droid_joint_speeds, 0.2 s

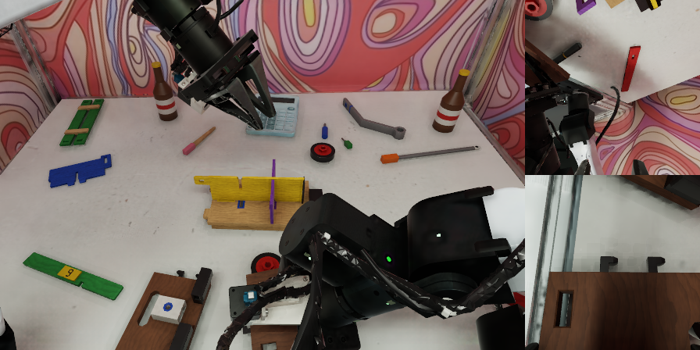R joints 74 62 28 -25 2 -26, 78 -56 52, 18 49 -85, 96 10 26, 84. L joints -39 111 119 -81 35 -96, 260 -23 247, -18 -59 -78, 82 -53 21, 26. Camera -127 -34 495, 74 2 -68, 0 -100 -3

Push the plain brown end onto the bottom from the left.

[0.13, 0.01, 0.15, -0.31, 0.55, -0.24, 0.55, 0.00, 0.00, 0.00, 0.00, 0.00, 0.00, 0.73]
